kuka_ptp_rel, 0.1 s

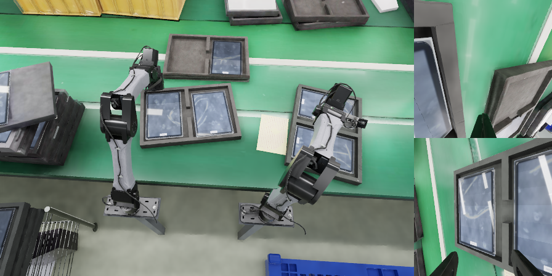R joints -29 86 69 -29 15 77, 346 -494 185, 46 -54 -71, -76 18 -63, 60. L joints -4 125 103 -33 -1 -105, 559 225 91, 57 -2 -82, 81 18 55, 0. Camera -195 -30 963, 47 2 -88, 6 -100 1

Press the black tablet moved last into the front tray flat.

R: GRIP(60.0)
L: PTP_REL {A1 0.11, A2 0.88, A3 1.00, A4 -3.96, A5 0.00, A6 0.04}
